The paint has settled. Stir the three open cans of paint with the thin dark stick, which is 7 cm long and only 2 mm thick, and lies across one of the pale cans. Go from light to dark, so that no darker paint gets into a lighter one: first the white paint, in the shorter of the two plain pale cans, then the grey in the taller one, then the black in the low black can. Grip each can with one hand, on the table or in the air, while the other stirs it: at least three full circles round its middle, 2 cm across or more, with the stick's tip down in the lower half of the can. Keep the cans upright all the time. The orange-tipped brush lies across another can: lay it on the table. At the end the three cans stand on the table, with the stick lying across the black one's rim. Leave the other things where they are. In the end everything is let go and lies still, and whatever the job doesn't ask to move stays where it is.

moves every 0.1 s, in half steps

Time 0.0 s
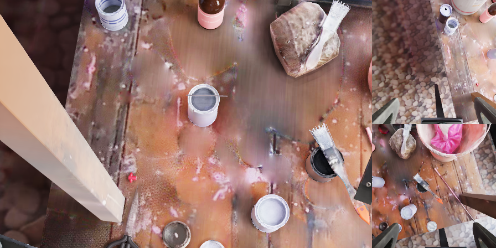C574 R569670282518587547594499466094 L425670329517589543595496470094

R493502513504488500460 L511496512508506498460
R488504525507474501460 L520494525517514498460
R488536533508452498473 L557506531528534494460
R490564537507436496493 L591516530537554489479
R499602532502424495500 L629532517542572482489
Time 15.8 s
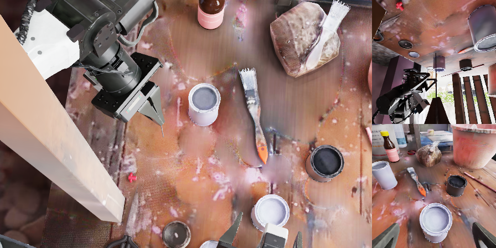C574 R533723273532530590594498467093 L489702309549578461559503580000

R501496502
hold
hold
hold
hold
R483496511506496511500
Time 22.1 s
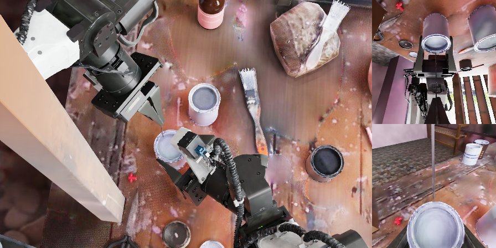C574 R492731306427532560564502577057 L489702309549578461559503580000

R500490504
R500492504
R499494503
R501496502
hold
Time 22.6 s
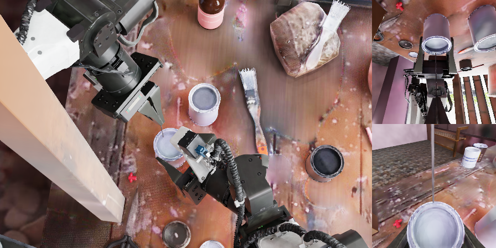C574 R491730306426530561564501577057 L489702309549578461559503580000

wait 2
L509504504504498498500
L516508509507498496500
L524528507506498494500
L529550498506498494500
L519572490500500500500
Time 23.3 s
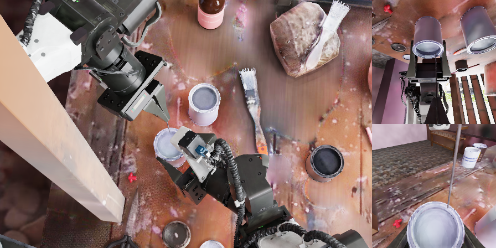C574 R492730306427530561564501577057 L491706310551578464559499581000

L514580483
L507568487499500503500
L501562488496500505500
L501544488
L501530488
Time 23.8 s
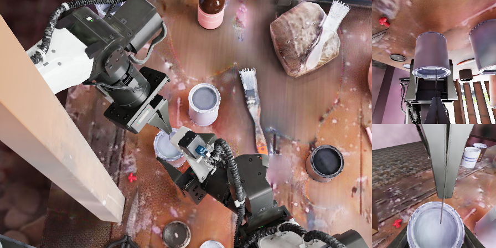C574 R492730306427530561564501577057 L491716309550579463559501581000

L500520487
L501514488
L500512487
L499512485
L499512485
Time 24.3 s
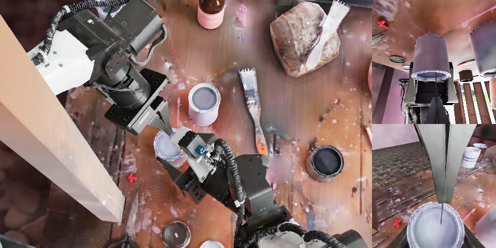C574 R492730306427530561564501577057 L491717308550579463559501581000

L498510488
L499504494
hold
hold
hold
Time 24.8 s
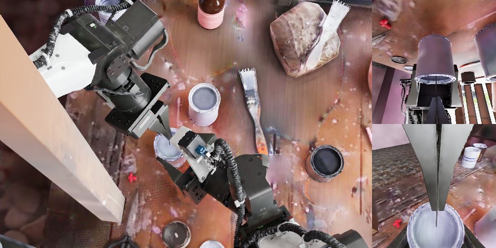C574 R492730306427530561564501577057 L491718307549579462559502581000

L517496498506504494500
L536494494512510489500
L532494508512506489500
L518494525510498490500
L483496532500490500500
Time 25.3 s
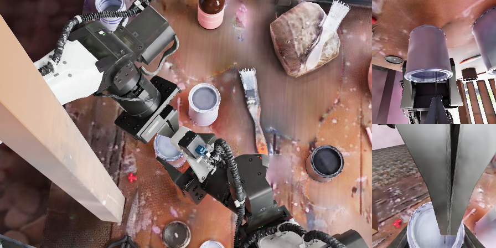C574 R492730306427530561564501577057 L495718306551578464562496578000

L455500531491482509500
L438500511480482518500
L430500483470486525500
L449500459472496524500
L468498449478504519500
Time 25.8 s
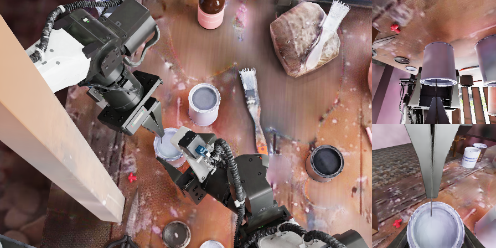C574 R492730306427530561564501577057 L488719308547579461556508583000

L503496460492510506500
L531496470504516495500
L549494490515514485500
L559492516523510476500
L540492540522500477500
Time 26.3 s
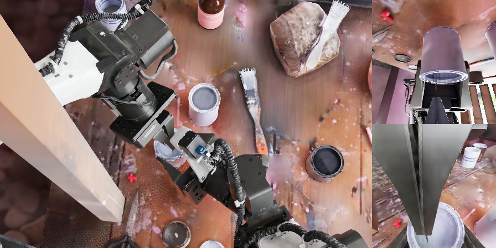C574 R492730306427530561564501577057 L494719304547579461563501578000

L520492550516494483500
L483496541503488496500
L454498534490482507500
L438500511480484518500
L431500481470488525500
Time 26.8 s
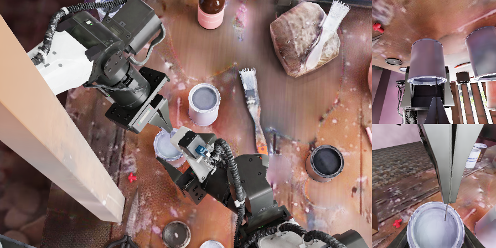C574 R492730306427530561564501577057 L490719310550579465556501583000

L450498458473496521500
L471496450478504519500
L504496461494510506500
L531496470504516495500
L549494490515514485500
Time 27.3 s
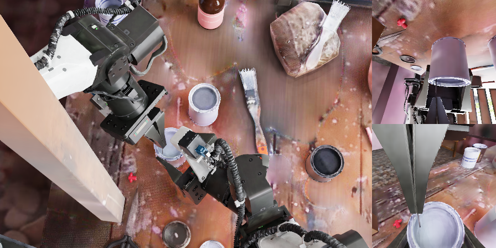C574 R492730306427530561564501577057 L490719303544579458560509580000

L559492516523510476500
L540492540522500477500
L520492550516494483500
L483494541503488496500
L454498534490482507500
